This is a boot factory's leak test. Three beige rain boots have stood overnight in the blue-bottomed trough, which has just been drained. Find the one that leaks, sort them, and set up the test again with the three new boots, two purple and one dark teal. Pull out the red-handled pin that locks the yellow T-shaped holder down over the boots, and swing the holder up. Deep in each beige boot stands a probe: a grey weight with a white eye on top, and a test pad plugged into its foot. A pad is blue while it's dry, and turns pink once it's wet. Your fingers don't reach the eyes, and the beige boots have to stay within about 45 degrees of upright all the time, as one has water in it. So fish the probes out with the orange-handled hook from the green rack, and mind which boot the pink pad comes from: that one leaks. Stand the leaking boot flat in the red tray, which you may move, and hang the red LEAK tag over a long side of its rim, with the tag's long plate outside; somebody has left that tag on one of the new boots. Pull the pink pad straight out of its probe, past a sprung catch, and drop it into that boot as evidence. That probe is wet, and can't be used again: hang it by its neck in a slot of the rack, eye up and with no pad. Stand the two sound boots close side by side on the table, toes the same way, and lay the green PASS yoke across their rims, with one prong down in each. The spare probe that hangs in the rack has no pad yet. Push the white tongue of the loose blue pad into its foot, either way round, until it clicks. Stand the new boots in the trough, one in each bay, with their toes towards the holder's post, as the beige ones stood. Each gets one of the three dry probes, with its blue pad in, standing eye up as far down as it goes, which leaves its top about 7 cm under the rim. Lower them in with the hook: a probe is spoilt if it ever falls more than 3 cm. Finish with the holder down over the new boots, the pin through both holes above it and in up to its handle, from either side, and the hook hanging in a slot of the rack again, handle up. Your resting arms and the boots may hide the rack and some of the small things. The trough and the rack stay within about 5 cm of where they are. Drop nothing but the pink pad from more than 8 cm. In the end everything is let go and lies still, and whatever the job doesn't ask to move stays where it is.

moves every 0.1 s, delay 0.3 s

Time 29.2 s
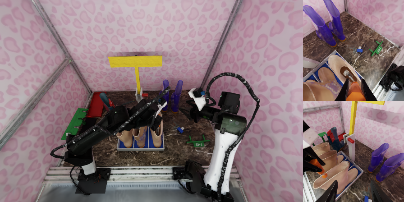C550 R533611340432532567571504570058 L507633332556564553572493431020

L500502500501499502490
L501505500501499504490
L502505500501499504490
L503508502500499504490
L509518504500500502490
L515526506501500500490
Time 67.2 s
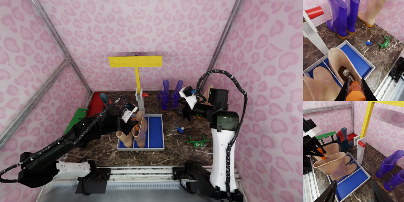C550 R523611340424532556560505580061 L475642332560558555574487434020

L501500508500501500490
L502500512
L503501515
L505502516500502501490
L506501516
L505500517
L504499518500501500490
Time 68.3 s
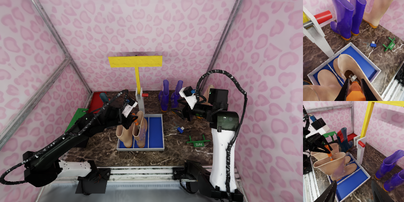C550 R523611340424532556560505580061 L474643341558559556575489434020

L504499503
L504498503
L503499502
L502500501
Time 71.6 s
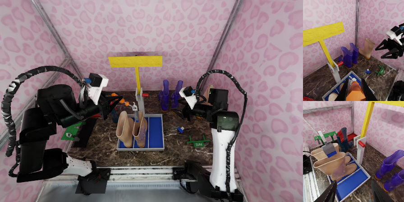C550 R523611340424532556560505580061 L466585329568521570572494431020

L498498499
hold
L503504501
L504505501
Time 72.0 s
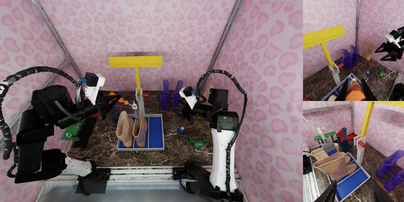C550 R523611340424532556560505580061 L465583328568516571573493432020

L503504501
L503503501
L502502501
L502502501
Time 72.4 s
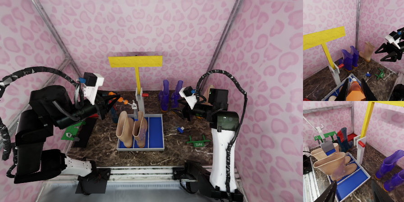C550 R523611340424532556560505580061 L465583328568516571573493432020

L502502501
L501502501
hold
hold
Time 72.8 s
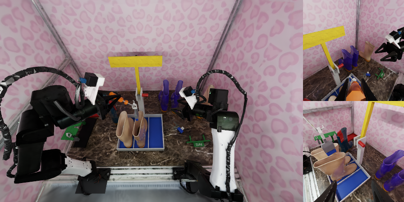C550 R523611340424532556560505580061 L465583328568517571573493432020

hold
hold
hold
hold
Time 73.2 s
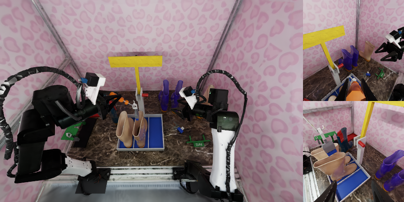C550 R523611340424532556560505580061 L465583329568517571573493432020

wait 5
R499507508495514499500 L495497507500502498490
R498514516490527498500 L491495515500505497490
R492521513487532497500 L479493531501502495490
R493522513486535497500 L472489539502501493490
R493523515485536499500 L466497547502496492490
R492525516485537500500 L464503552501492492490
R488526516486539500500 L469523550496488494490
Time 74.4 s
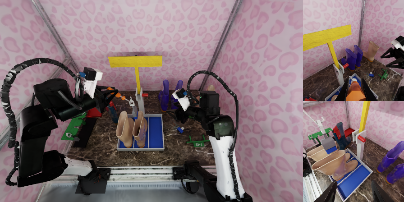C550 R517617339432542561570509571061 L459584338565518574576491435020

R483526515487540501500 L473534548493485494490
R477526513490543501508 L489546535489489498490
R472528512493546500508 L500550525487493501490
R469524504503547498514 L509537512492506504490
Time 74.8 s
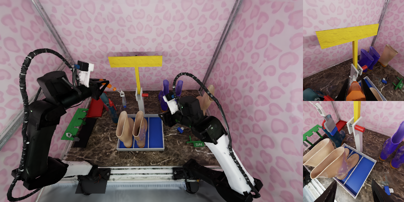C550 R508625339448554566584517551061 L443592357552520583586486450020

R469517499513547497510 L514530506497518506490
R475507488525539495509 L510522502503530506490
R479500482533531494505 L504518500508537506490
R480501480531521494500 L496516505508533506490
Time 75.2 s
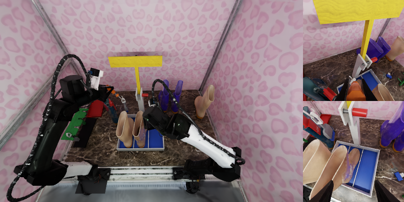C550 R492638338475565572597514521075 L443609364548534581588483455020

R478502480525514495500 L493513509507528505490
R490496492518510498500 L499508505505521503490
R502491500513507500500 L504503498503515501490
R511487506510505500500 L508495491502511500490
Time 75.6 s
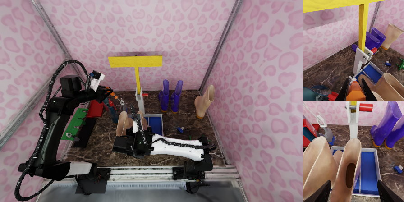C550 R478644327497549587600502502081 L439616368564535568575490435020

R511486505508503500500 L508492489502508499490
R509487505507502499500 L506493491500505498490
R508488505507501498500 L506496493499504498490
R507490504506501498500 L504497495499503499490
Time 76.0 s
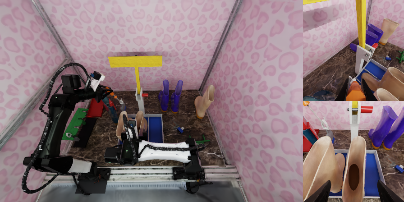C550 R474646324502543590600503496081 L438619371570535562568495427020

R505492503504500499500 L502497496
R504495501 L502500498
R502497500 L501503500
L500504502
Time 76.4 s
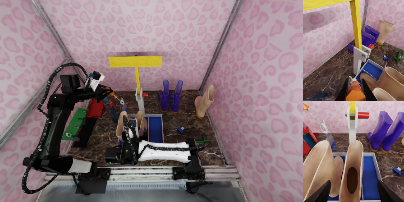C550 R476644325504538592600502495081 L439617369572534560565495424020

R500502500 L500503502
R500503500 L500503502
R500503500
R499503499
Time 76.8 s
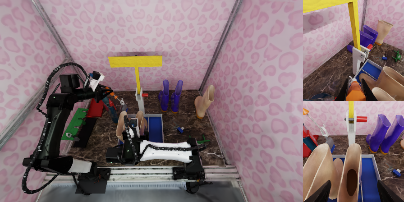C550 R477642325504536593600503495081 L439617369573534559565494424020

R499503499
R499502499
R499502500
hold
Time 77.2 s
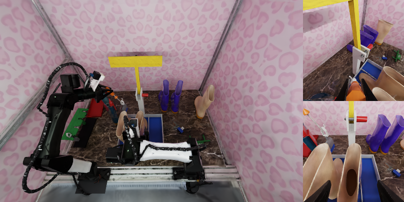C550 R477642325504536593600502495081 L439618369573535559565494424020

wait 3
R494508508486497500500
R489515517473494499500
R490516530470495501500
R490512535472495504500
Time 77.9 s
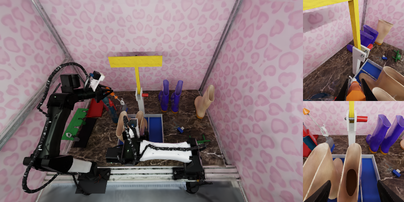C550 R477642326504537593600501496081 L439618369573535559565494424020

R489514531480495504491
R486515527486495504491
R488518522491497502488
R491521519494498500492
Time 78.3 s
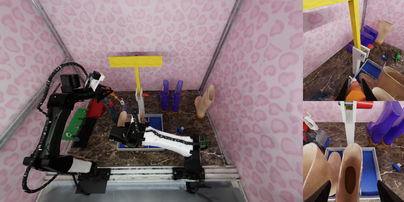C550 R478647338506559581600500493080 L439618369573535559565494424020

R492519512496498499495
R492517507497498499500
R490510503
R491508502
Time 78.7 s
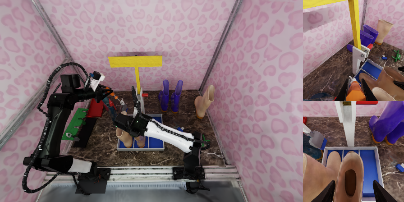C550 R479651346504565576600500494066 L439618369573535559565494424020

R492507502
R493507502
R494507502
R495505501
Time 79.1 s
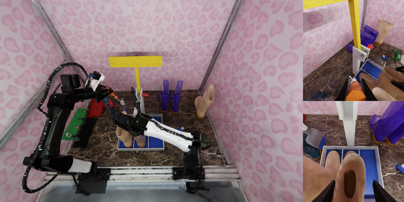C550 R478653347504566575600499495066 L439618369573535559565494424020

R497503500
hold
hold
hold
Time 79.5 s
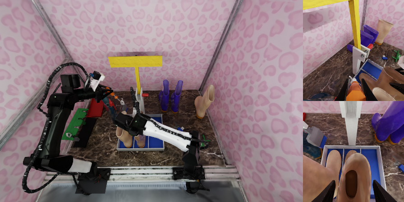C550 R476655347503567574600500496066 L439618369573535559565494424020

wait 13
R501499500500501500460
R501499500500501500460
R501499500500500500460
R500500500500500501472
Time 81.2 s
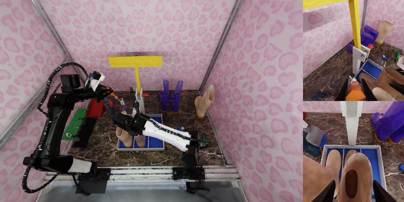C550 R476655347504567574600499496056 L439618369573535559565494424020

R500499500500500501481
R500500500500500500481
R500500500500500500481
hold
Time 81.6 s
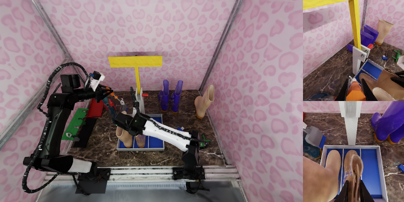C550 R477655348504567574600499495019 L439618369573535559565494424020

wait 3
R502493499
R505487498500500498490
R508477498499500500490
R510468499500500502490
R512460501502500505490
R512455502503500507490
R510458504504501508490
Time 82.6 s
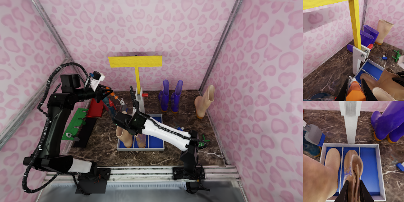C550 R477653346505570572600498496019 L439618369573535559565494424020

R508461506505501508490
R505472506505501506490
R503481506505501504490
R501487505505501503490
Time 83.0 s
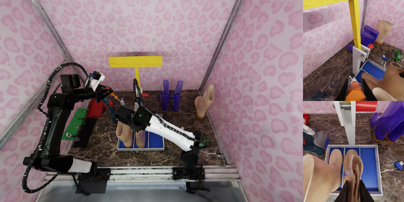C550 R480643346500571571600504496019 L439618369573535559565494424020

R500488505505501503490
R499488506505501504490
R498487506505501504490
R498487506505501504490
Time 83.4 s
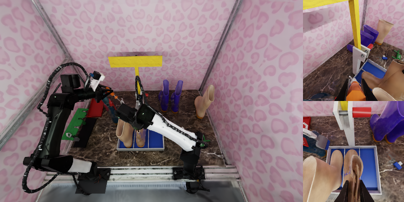C550 R481641346500571571600505496019 L439618369573535559565494424020

R498488506505501504490
R499490506504501503490
R500493505504501502490
R509491501503497501490
